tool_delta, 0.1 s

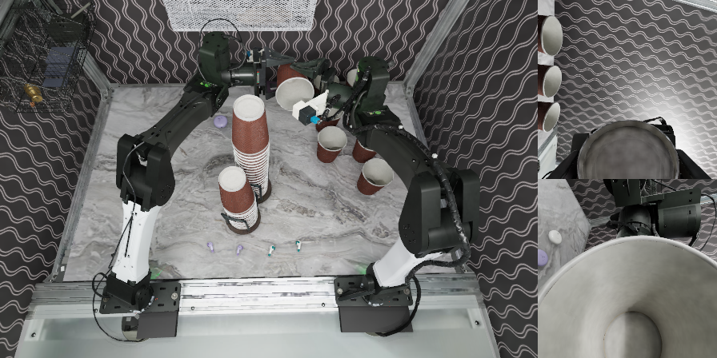R 64 528 507, -89 11 45, -1 -97 22, 90. L 51 531 546, 100 4 8, 2 -97 24, 66. Camera 830, 0 90 43, 100 0 0

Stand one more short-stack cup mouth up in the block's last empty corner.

R500505497499498501501 L501498501500500500497
